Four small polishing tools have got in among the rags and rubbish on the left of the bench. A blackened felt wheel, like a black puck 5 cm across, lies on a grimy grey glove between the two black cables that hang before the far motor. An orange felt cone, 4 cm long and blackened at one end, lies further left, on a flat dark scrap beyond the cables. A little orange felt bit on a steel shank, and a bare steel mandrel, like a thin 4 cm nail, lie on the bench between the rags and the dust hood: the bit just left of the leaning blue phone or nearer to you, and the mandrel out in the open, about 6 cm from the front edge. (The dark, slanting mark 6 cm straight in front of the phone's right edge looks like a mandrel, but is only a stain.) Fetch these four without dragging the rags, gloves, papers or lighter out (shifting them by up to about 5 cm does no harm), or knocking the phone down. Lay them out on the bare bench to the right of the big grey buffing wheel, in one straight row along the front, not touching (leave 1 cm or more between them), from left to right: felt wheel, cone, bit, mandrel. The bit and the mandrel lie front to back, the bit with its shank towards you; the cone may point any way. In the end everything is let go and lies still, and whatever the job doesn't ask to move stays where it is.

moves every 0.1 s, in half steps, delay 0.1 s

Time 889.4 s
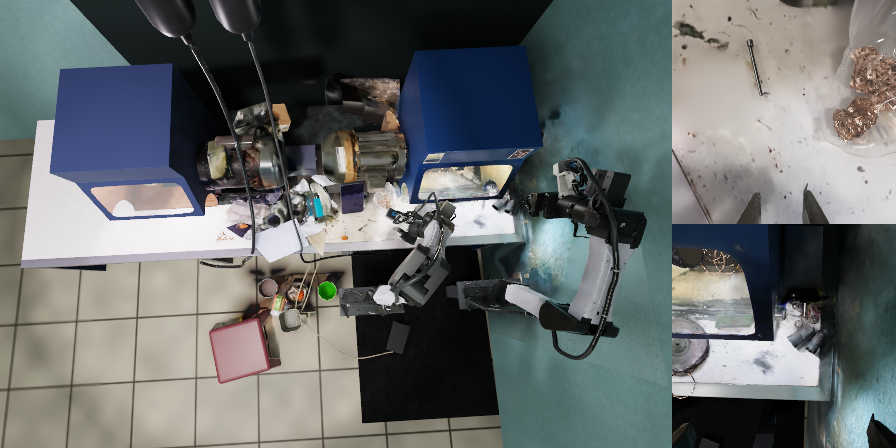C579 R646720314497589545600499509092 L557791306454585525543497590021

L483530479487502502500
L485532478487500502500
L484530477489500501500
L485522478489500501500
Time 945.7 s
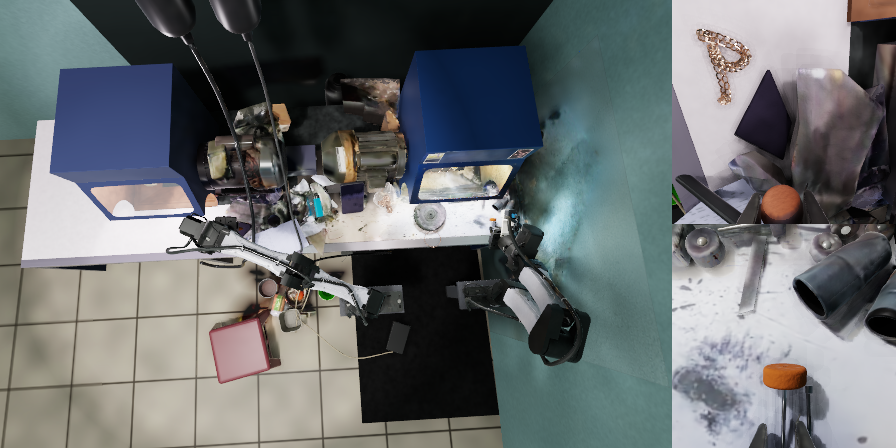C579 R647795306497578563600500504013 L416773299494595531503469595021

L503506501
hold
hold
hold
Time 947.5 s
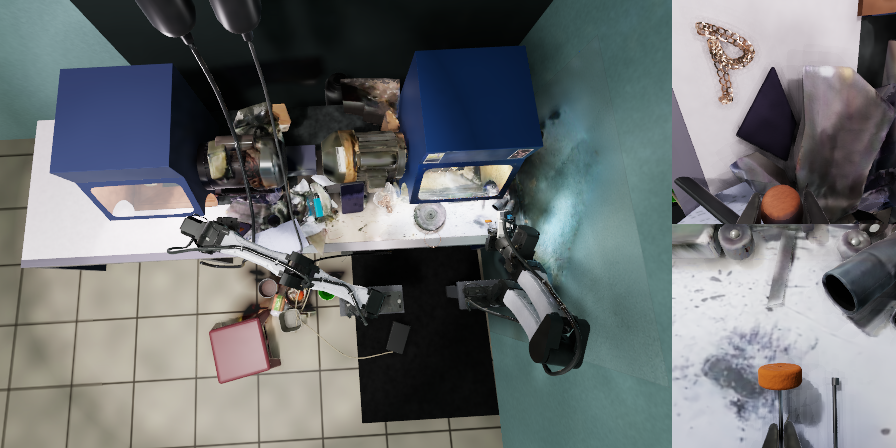C579 R643794304495579561600500508001 L417776298496595530502470595021

R498506501 L498490501
R501506502 L498490501
R501506497 L498490501
L498490501
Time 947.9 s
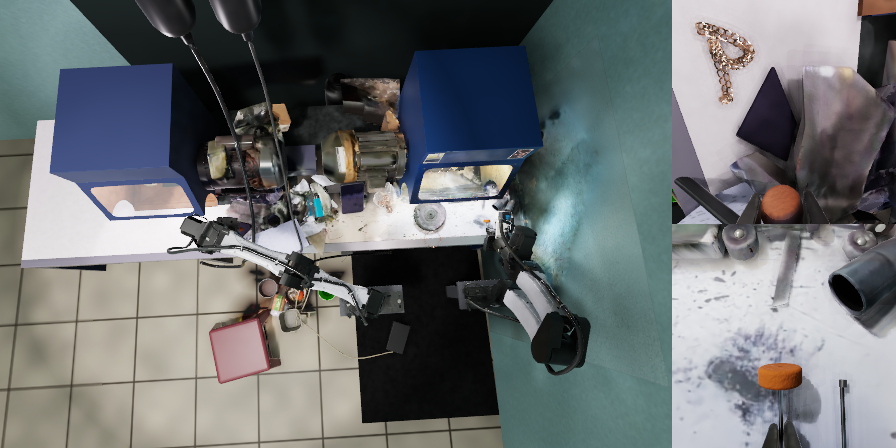C579 R642795305496578563600499508001 L417776298496595530502470595021

L498490501
L500494500
L500496500
hold
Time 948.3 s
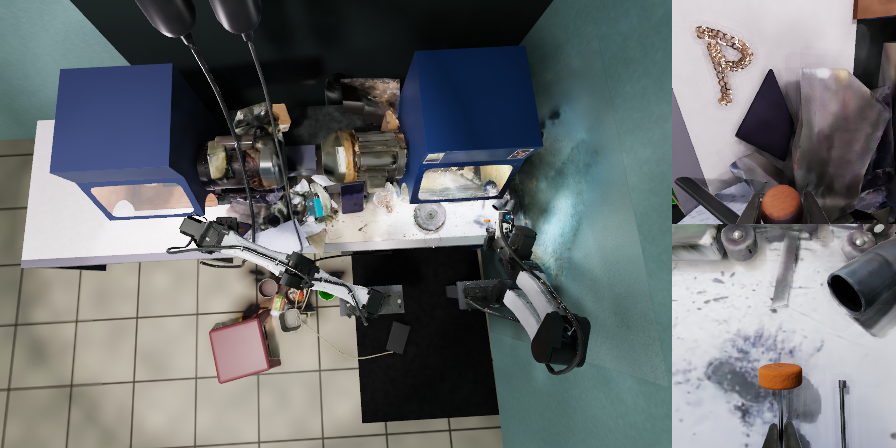C579 R642795305496578563600499507001 L416775298495595531503469595021

hold
L502504499
L502504499
L502504499
L502504499
L502504499
L502504499
L502504499
hold
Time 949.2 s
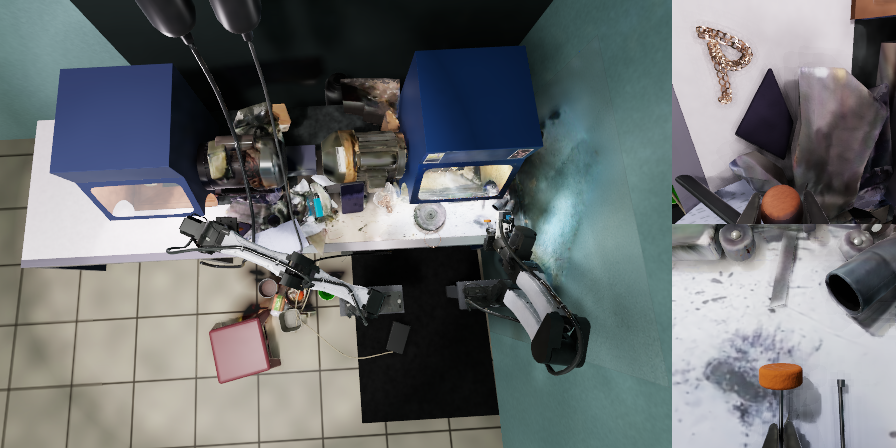C579 R642795305496578563600499507001 L417774298495595531503469595021

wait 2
R500500500500500500517
R500500500500500500517
R500500500500500500511
R498498501
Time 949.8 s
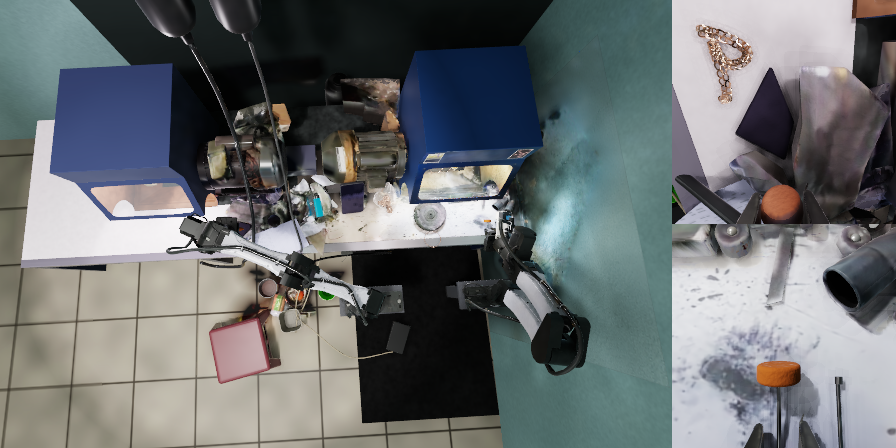C579 R643795304497578563600499506017 L417774298495595531502469595021

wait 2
R497496504 L514490484499504503490
R499496503 L529480468496510506490
R499492503 L547464450494518510490
R499488503 L550452442494524516490
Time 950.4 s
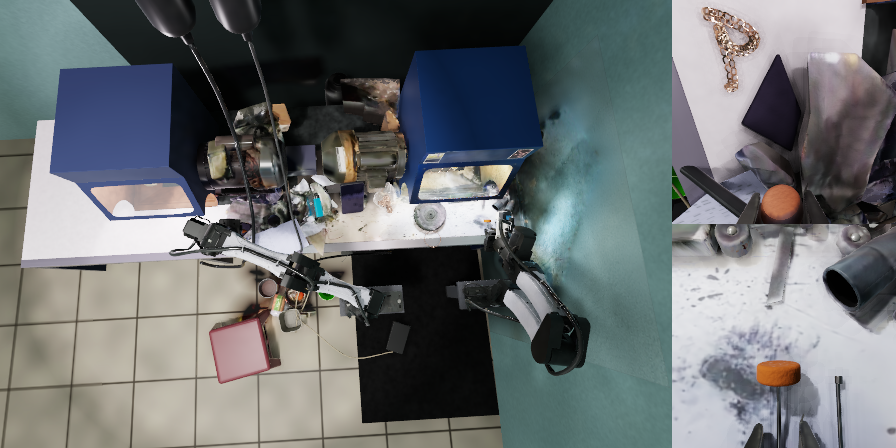C579 R643795304497578562600499506017 L420774296496595530504470595021

R499484503 L552460441493528517490
R500474504 L560474451490532516490
R502464508 L570488461490536516490
R501458515507498501500 L570494470490536516490
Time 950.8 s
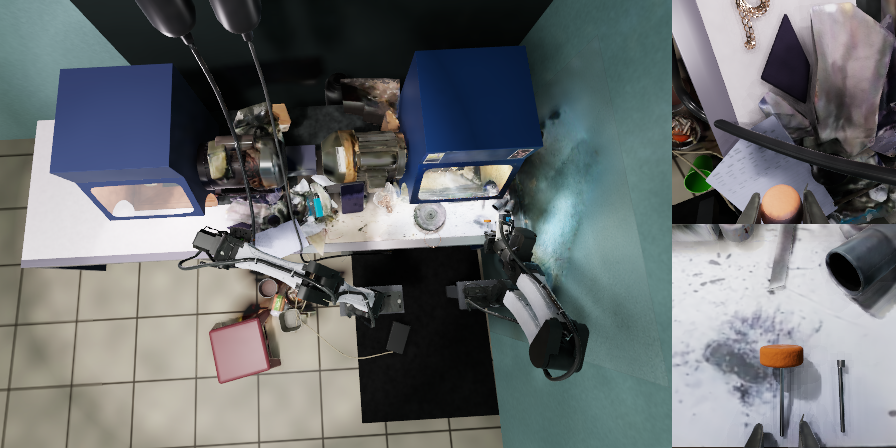C579 R642795301497580559600499506017 L431766288492595531517471594021

R503440521512498501500 L573498485492538515490
R502426523513498500500 L574504497492540515490
R503420525515498499500 L572510503494538514490
R507410528515498499508 L578512513495540513490
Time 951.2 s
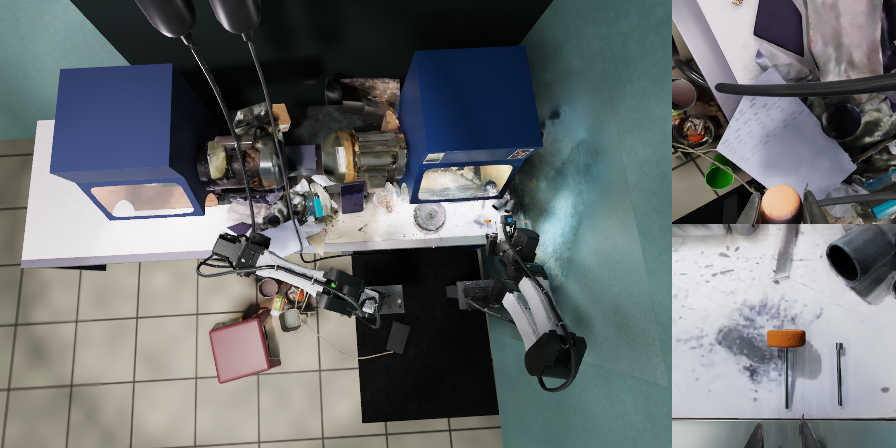C579 R642791299496582557600500506017 L443764284489594532534473590021

R510404524513498500508 L580512514495540513490
R509400527515498499500 L578512518496538511490
R510392529517496498509 L578510518496538511490
R510388526514496497509 L578512518497538512490
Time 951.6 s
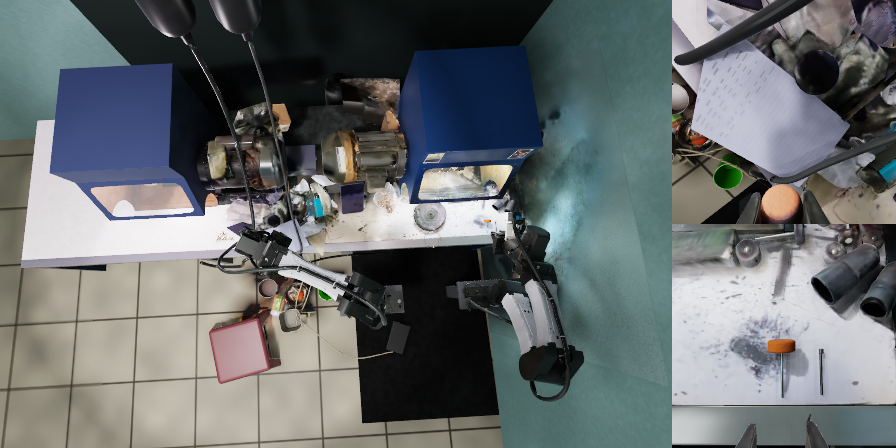C579 R643780299496582557600501505026 L457764286489593534551476583021

R512384525514496497505 L579512520497538512490
R511382528514496497508 L579512520497538512490
R511382528513496498508 L580514519496538511490
R511386528512496497500 L579514515496536511490
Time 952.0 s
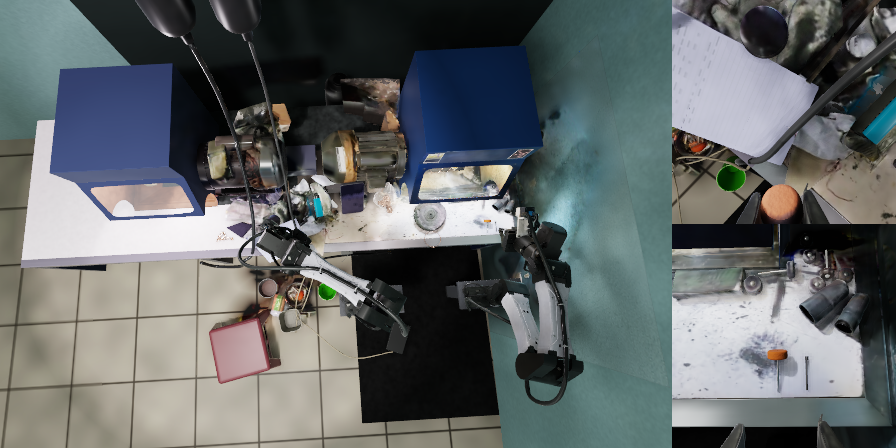C579 R644767300497581558600501505037 L468764289488592537564479574021

R512390530508496498506 L577514516497536512490
R512392530508496498505 L577514516497536512490
R513392531508496498500 L577514516496536511490
R511392532507496496505 L576516514495536512490
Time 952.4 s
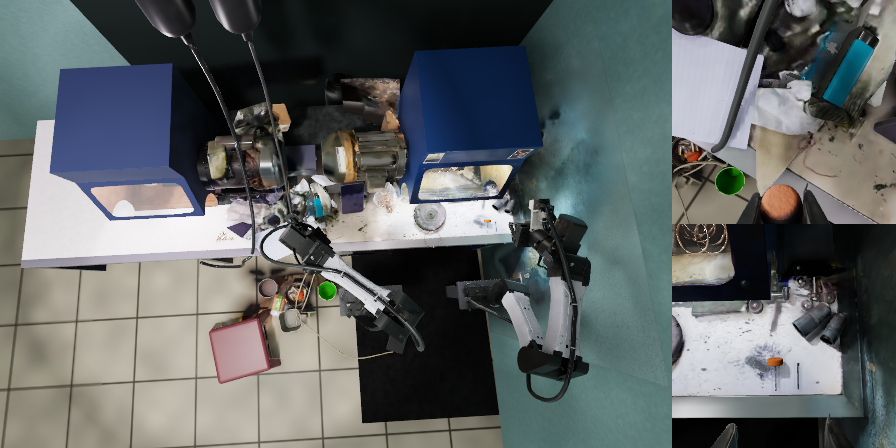C579 R646750302497582558600501505045 L484765292490591541579482558021

R511392532507496496505 L573516513495534513490
R512394534507496496500 L572516511495534513490
R514396533507496496506 L571516510495532513490
R516394532505496497506 L572516511494532514490
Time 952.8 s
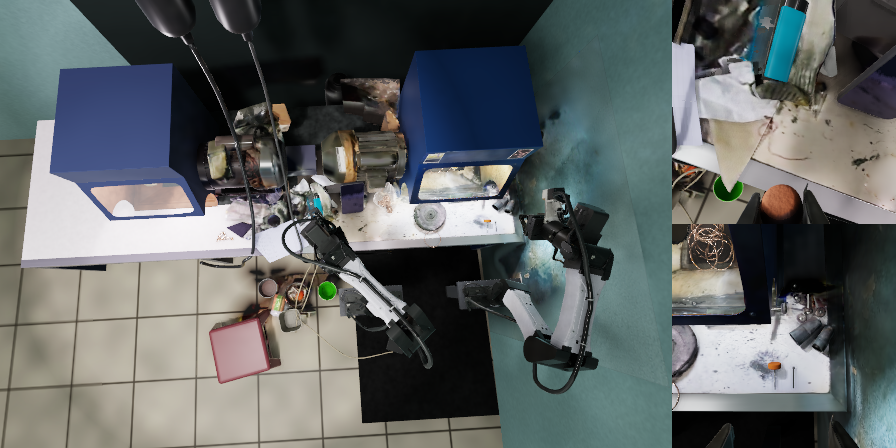C579 R647738305496583556600501505049 L497766294492590543588486545021

R515396531505496497500 L571518510493532512490
R514396533508496498505 L569518509493530512490
R513394531508496498505 L568518507493528512490
R513398531507498496500 L565518506493526512490
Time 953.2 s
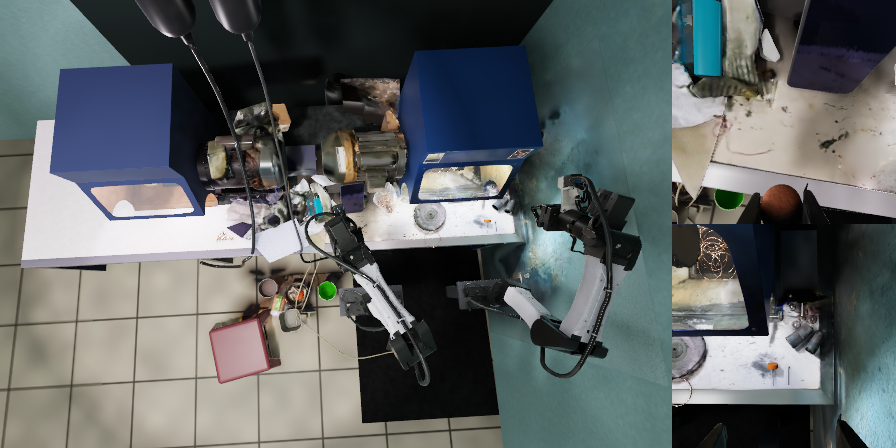C579 R649722309496585553600501506058 L512766296496589545597492523021

R509428527510498497500 L566518508493526512490
R508458521510498497500 L570518506494528514490
R505480511505498497500 L561518506495524512490
R504482509505498497500 L563518505495524513490
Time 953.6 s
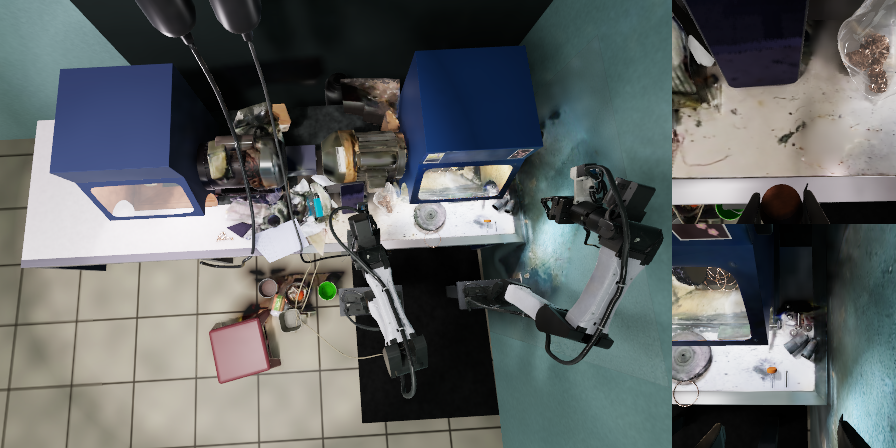C579 R650713311496585553600501506059 L526767298501589546600497504021

R505484511508498498500 L565518506494524514490
R504482509508498498500 L560518504494522514490
R504486509506498499500 L558518505494522514490
R502488508 L563520505492524515490
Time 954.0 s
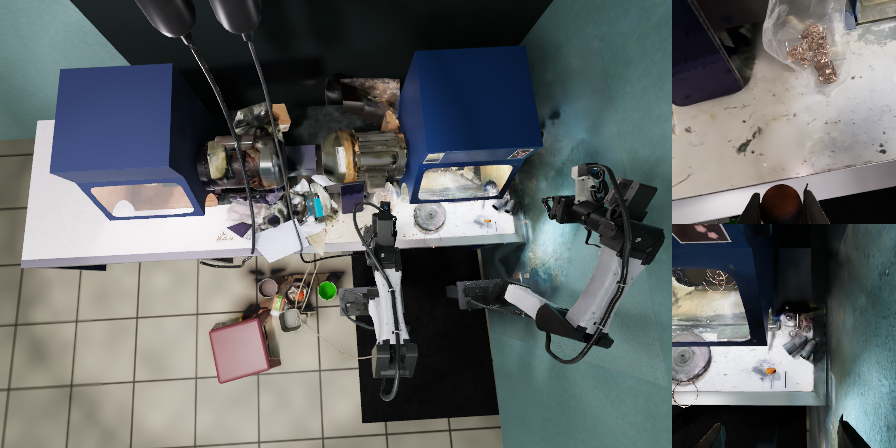C579 R650712311497584554600500506059 L538768299505588546599502486021

R501494506 L555522504492522515490
L557522508494524514490
L563518510496526515490
L557516508494524516490
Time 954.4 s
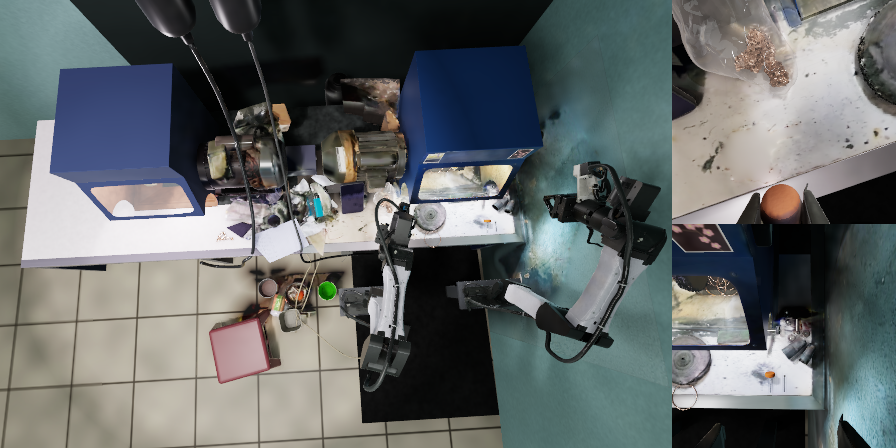C579 R651711312496583555600500507059 L550770299509589544595506469021

L561514510496524515490
L569508518499528516490
L562500521502524513490
L566498521502526513490
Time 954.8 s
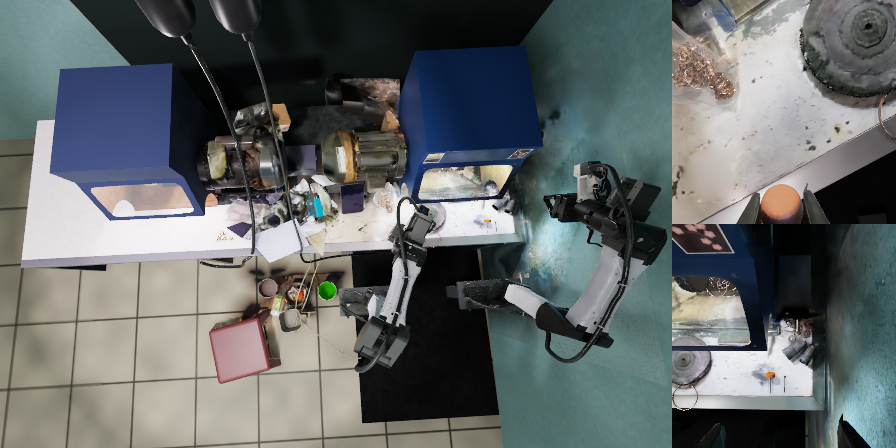C579 R651711312496583555600500507059 L562774297512591539588509453021

L573500522503530514490
L569500522503528514490
L570504519503530514490
L575504521503534514490
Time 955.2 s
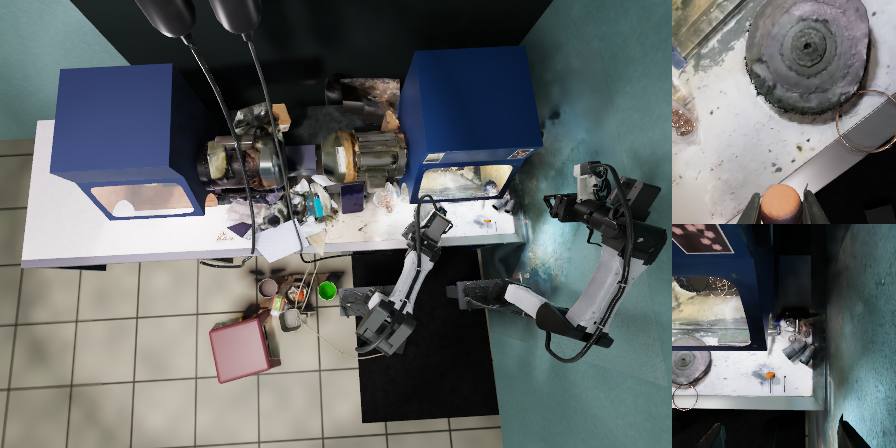C579 R651711312496583555600500507059 L573774298514592536579511440021

L570504521503530514490
L574506520503534514490
L580506519504536513490
L573506518504534513490
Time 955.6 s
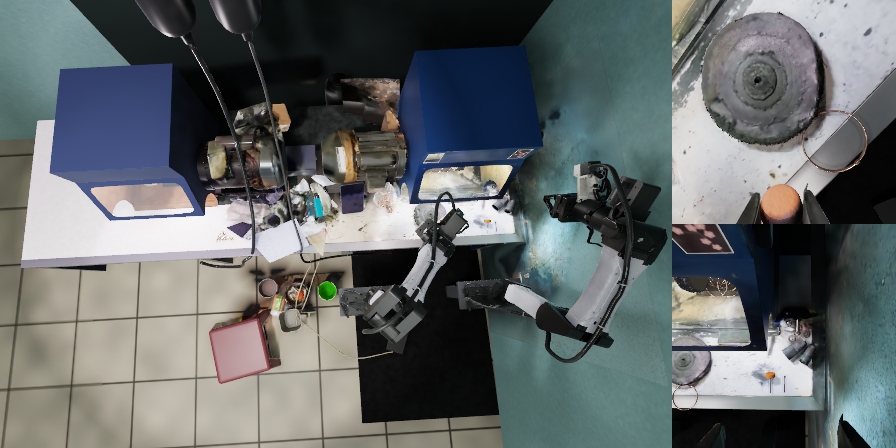C579 R651711312496583555600500507059 L584775299516593532568513428021

L576508519503534514490
L582510518503538514490
L574512515503534514490
L575516508501536515490
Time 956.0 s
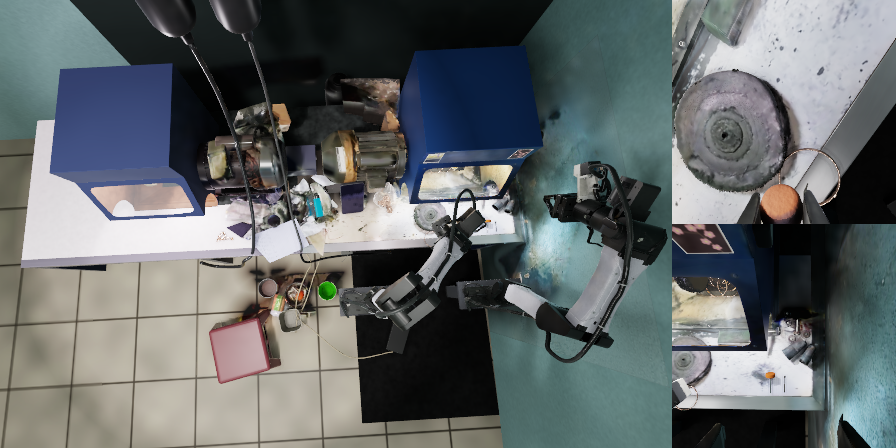C579 R651711312496583555600500507059 L596776300519593530554516417021

L581516507501540515490
L576516510500536513490
L576522510498536514490
L580528510498536514490
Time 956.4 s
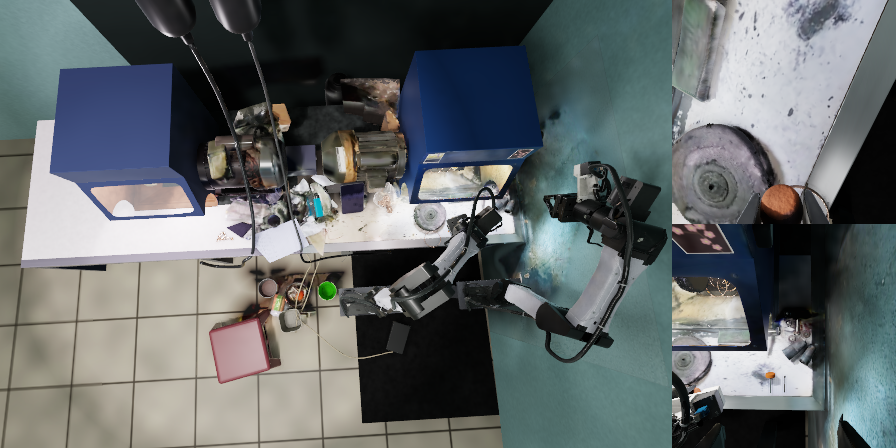C579 R651711312496583555600500507059 L606777301519594528540518410021

L584532508497534512490
L578542509497528512490
L573548513495522513490
L568556516495516512490
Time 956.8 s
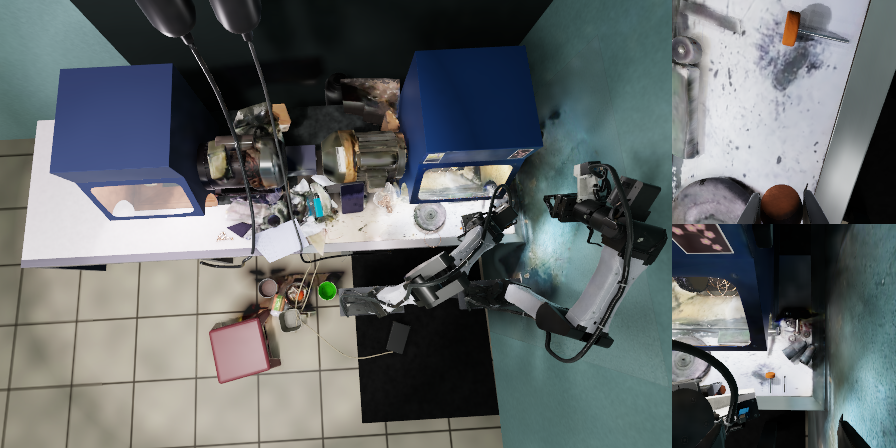C579 R651711312496583555600500507059 L619780304518595524525519405021

L559558516496512511490
L547554510495508509490
L539548508495506509490
L533546504495506509490
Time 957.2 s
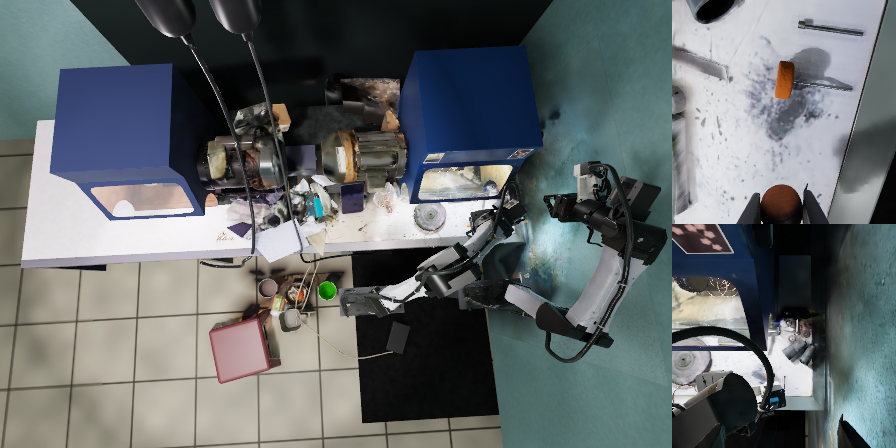C579 R651711312496583555600500507059 L627786307516596522521518404021

L528544502495506509490
L522542500495504509490
L520538499497504508490
L514538497497504508490
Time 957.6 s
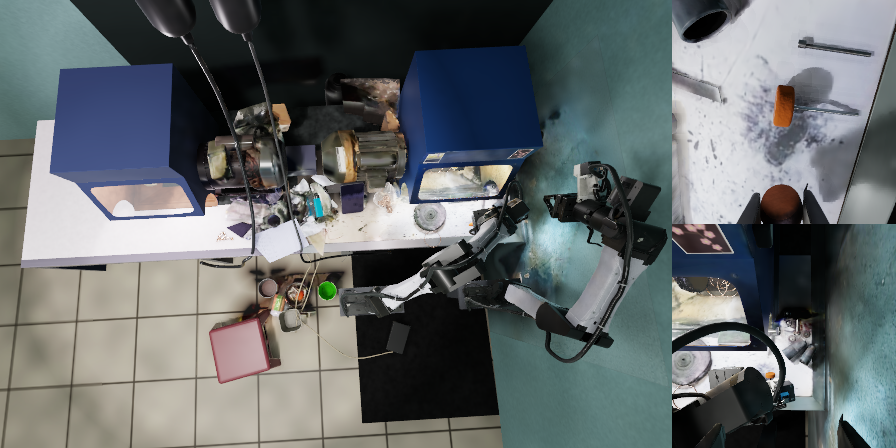C579 R651711312496583555600500507059 L630788308515597520521517404021

L511540495495504509490
L508544494495504509490
L506542495495504509490
L508538494497504508490
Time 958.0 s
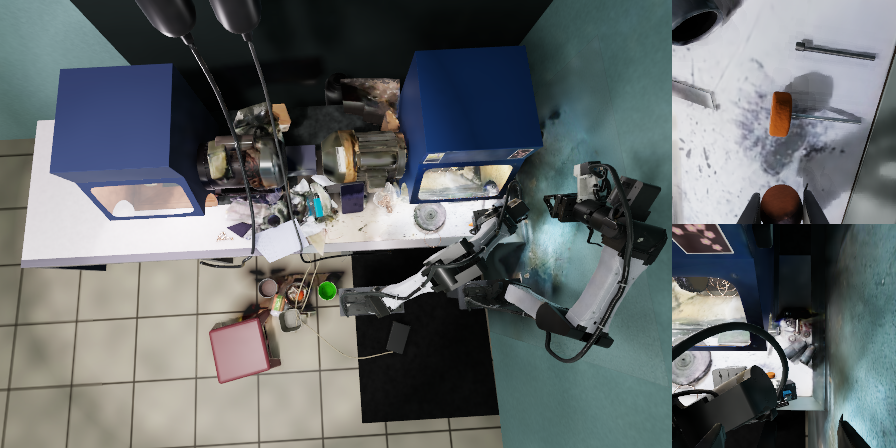C579 R651711312496583555600500507059 L630791308514597519520517403021

L508532494497504508490
L508530494497504508490
L509530496497504508490
L509530496498504505490
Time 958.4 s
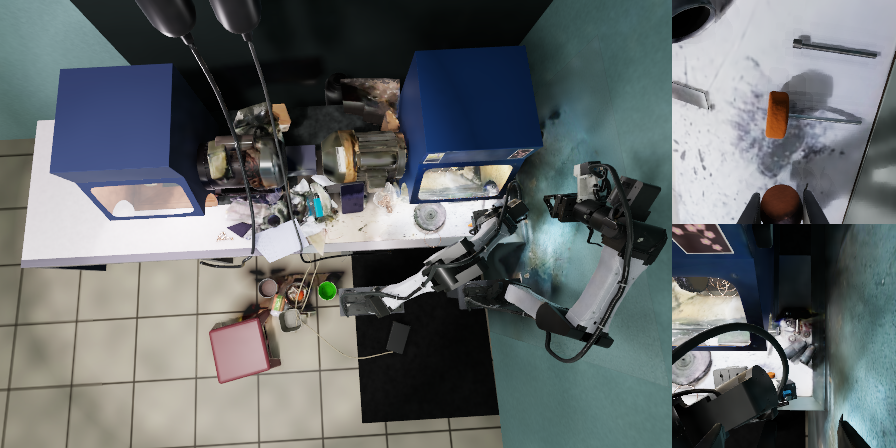C579 R651711312496583555600500507059 L630791308513597519520516403021

L505526496498504505490
L502514499
L501506502
L500506500
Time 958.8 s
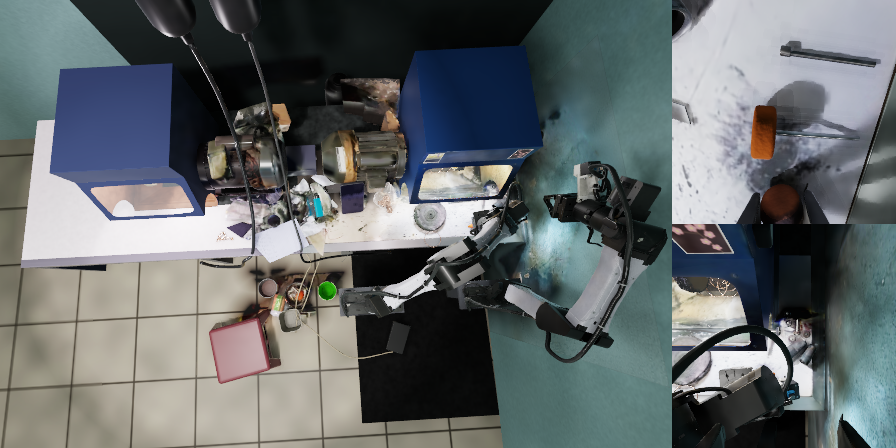C579 R651711312496583555600500507059 L631794307511598518519515403021

L497506499
L497506499
L497506499
L497506499
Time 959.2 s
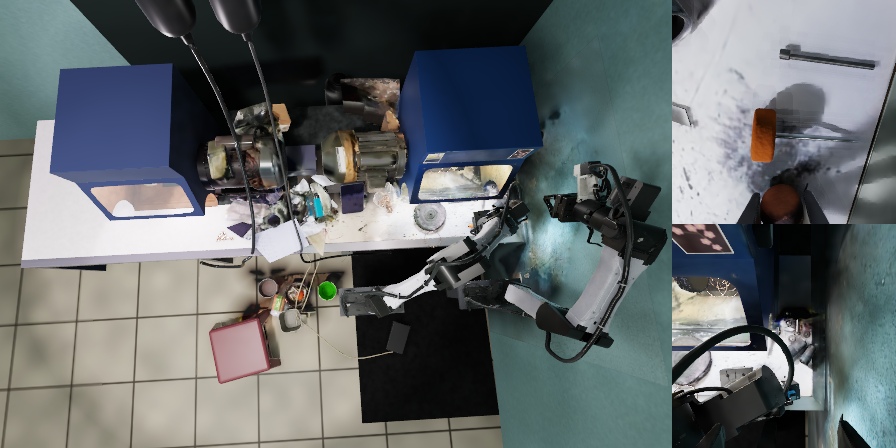C579 R651711312496583555600500507059 L631794307512598518518516403021

L499506498
L497506499
L497506499
L497506499
L497506499
L497506499
L497504499499498503516
L497506499499498503516
L498502496500498500511
L496504493
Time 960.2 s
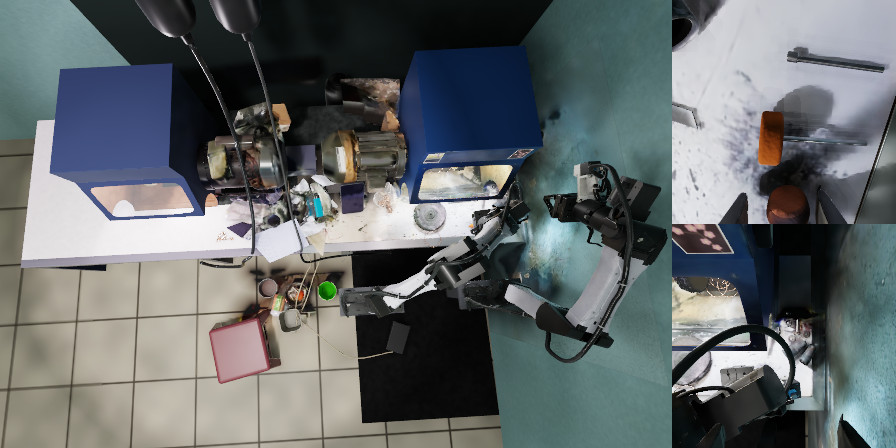C579 R651711312496583555600500507059 L632794308511598519518517403035

L496506493
L496506493
L497498495
L499490494499500498500
L500480496500500496500
L498470496501500493500
L484454494504500489500
L469440495505500488500
L457424499508500485500
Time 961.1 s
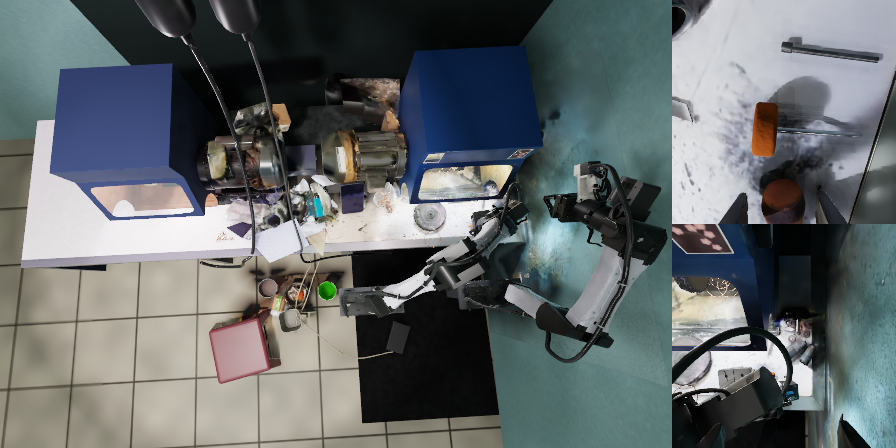C579 R651711312496583555600500507059 L630794307511598519518517403035

L459406507513500480500
L456402506512494479500
L452406501510486480500
L445418491507480483500
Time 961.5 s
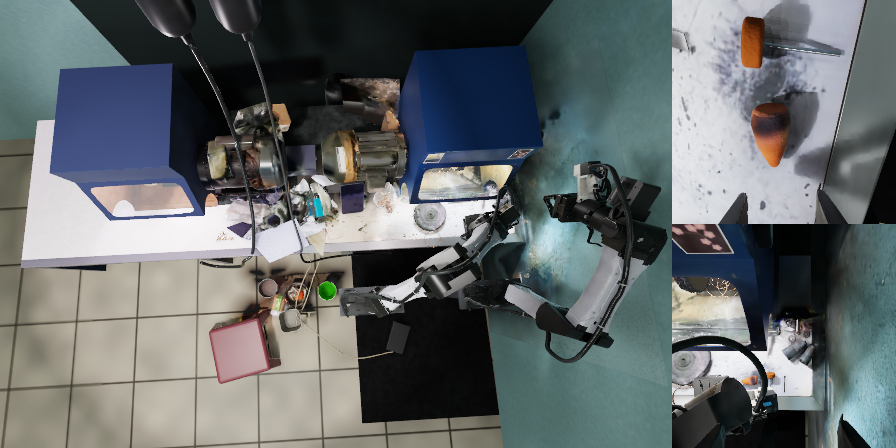C579 R651711312496583555600500507059 L621789303513597519519517403035

L438424486506476484500
L435424485505472482500
L429426490505470482500
L425432492505468482500
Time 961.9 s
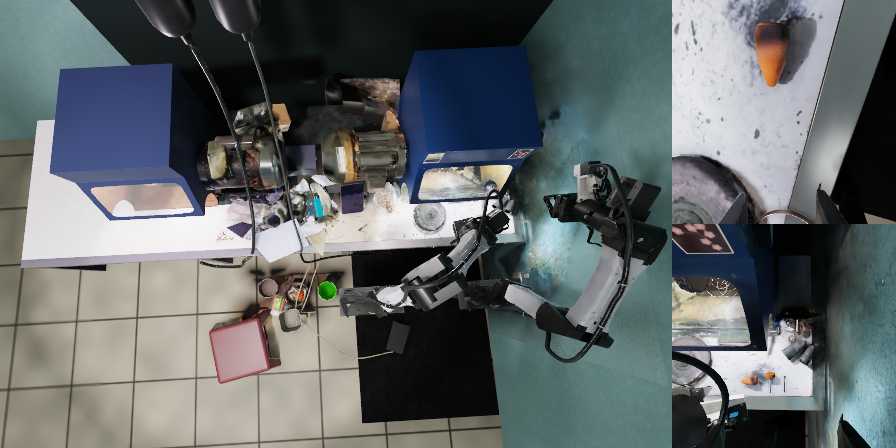C579 R651711312496583555600500507059 L610783298514597520528516405035

L422438491503468483500
L419446497505470482506
L417450503506470481506
L417454507509472482500
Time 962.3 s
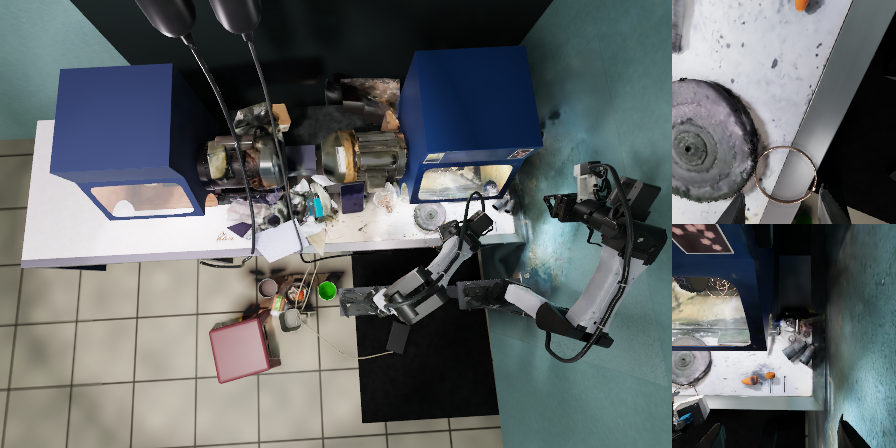C579 R651711312496583555600500507059 L597778295515597521543513410039

L418456511509474482500
L419460513511474481500
L420464514511476481500
L419464513511478481507
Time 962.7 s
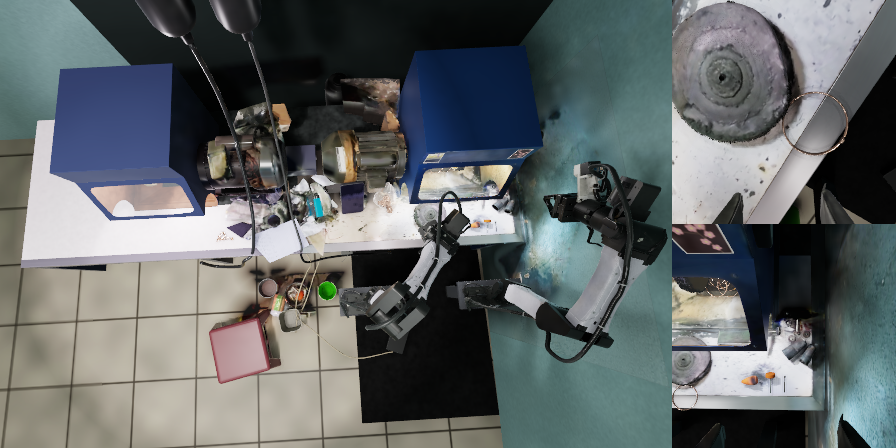C579 R651711312496583555600500507059 L582776295516596524556511418040

L420464514512480483507
L422464514512482483500
L422468509513484485505
L419470506513486485505
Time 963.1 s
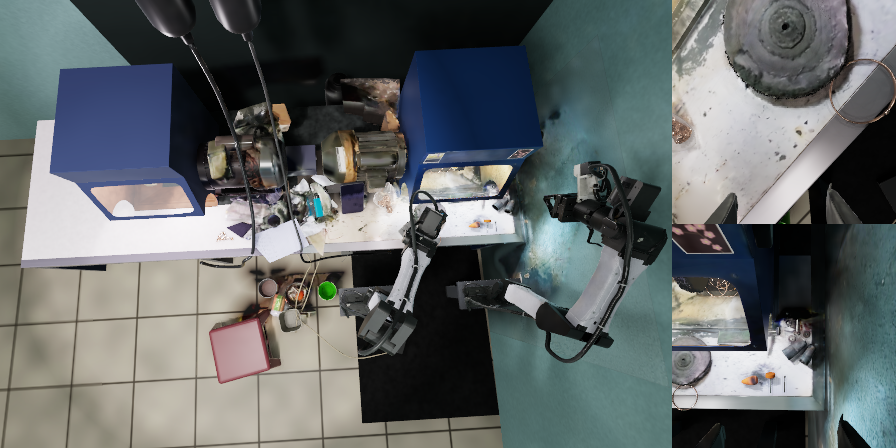C579 R651711312496583555600500507059 L568774297518594529569509428048

L419472504512486488500
L421472503512488488500
L421472503513488489500
L423472502514488489500
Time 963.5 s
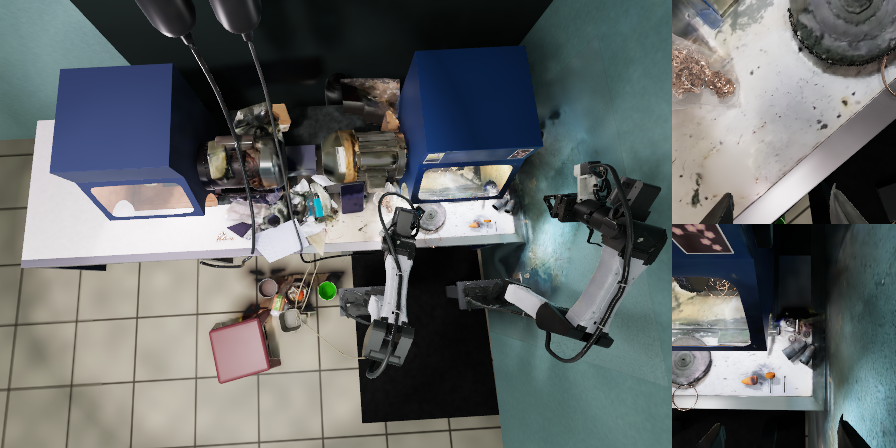C579 R651711312496583555600500507059 L553773297519593532578506438051

L423472502515488490508
L422472500515488490508
L425474501516490492500
L424472499519490493500
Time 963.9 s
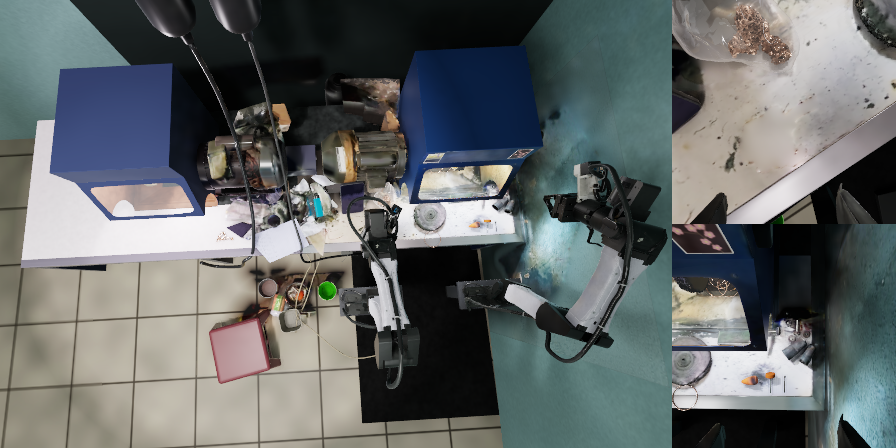C579 R651711312496583555600500507059 L538772297519591536586502450058

L424472499520490495500
L424474499518490496500
L422474500518490496500
L420472501519488498500
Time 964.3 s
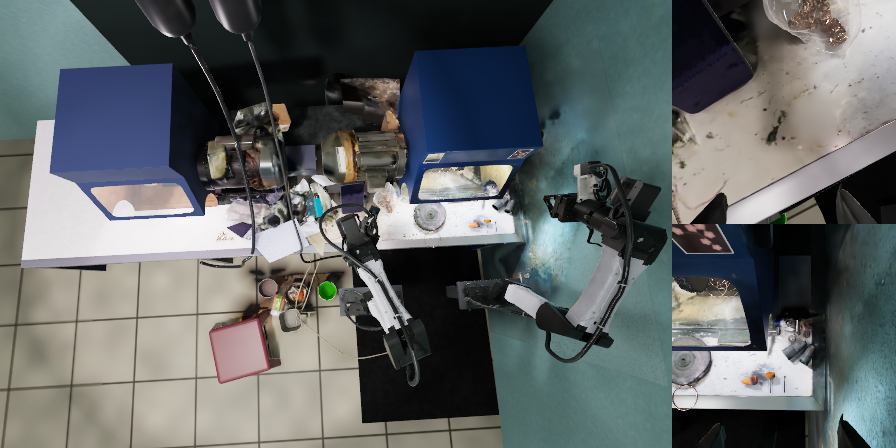C579 R651711312496583555600500507059 L524772296518589541592500461058

L418464505522488500500
L415458508524488504500
L409454509525486506500
L409456509525486506500
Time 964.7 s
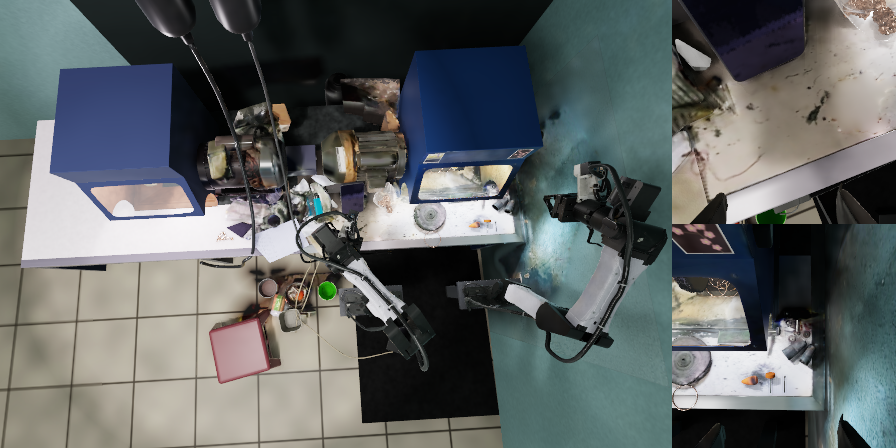C579 R651711312496583555600500507059 L512773293517587546596496473058

L406456508526484507500
L403456507525484510500
L402454505524484513500
L400454504524482513500
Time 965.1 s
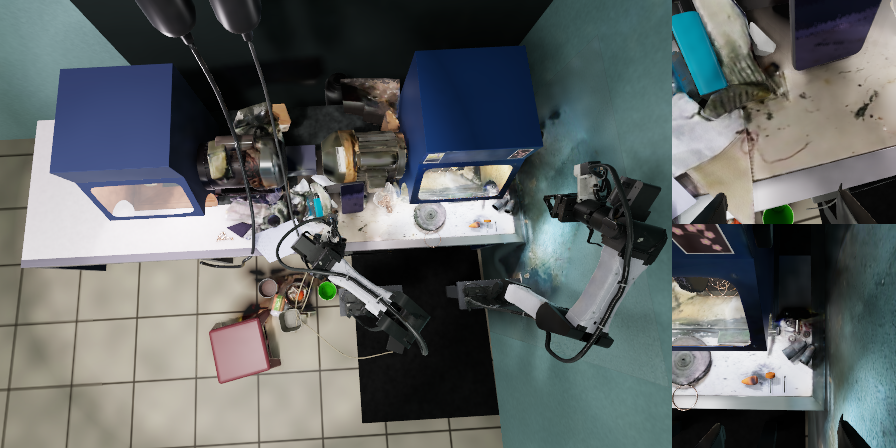C579 R651711312496583555600500507059 L498773292512584552599495485058

L398456501524480513500
L399456498523480511500
L398456496521480512500
L396454497521480512500
